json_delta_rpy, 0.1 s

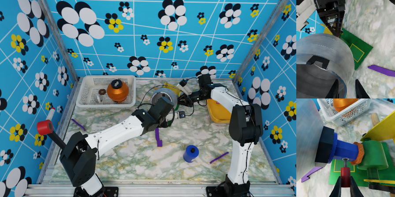R 453 -100 126, 13 82 -56, 87 -36 -33, 15. L 327 -4 193, 66 -31 -68, -74 -14 -66, 29. Camera -126 86 876, 62 -2 -78, -1 -100 2

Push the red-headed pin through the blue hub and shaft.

{"right": {"position": {"x": 0.8, "y": 1.5, "z": -0.2}, "grip": 0.00}, "left": {"grip": 0.33}}
